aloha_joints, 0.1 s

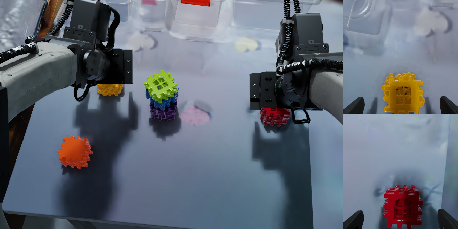R joints 3 95 58 -28 2 4, 377 -215 75, 42 -1 -91, -2 -100 0, 85. L joints -14 109 70 -20 -7 -11, 453 137 71, 54 -1 -84, -2 -100 0, 86. Camera -31 -20 733, 49 2 -87, 0 -100 -2
[-0.246, 1.894, 1.226, -0.343, -0.120, -0.193, 0.91, 0.056, 1.664, 1.018, -0.495, 0.040, 0.071, 0.90]

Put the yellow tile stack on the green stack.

[-0.249, 1.896, 1.225, -0.339, -0.124, -0.196, 0.92, 0.045, 1.664, 1.020, -0.493, 0.026, 0.060, 0.91]
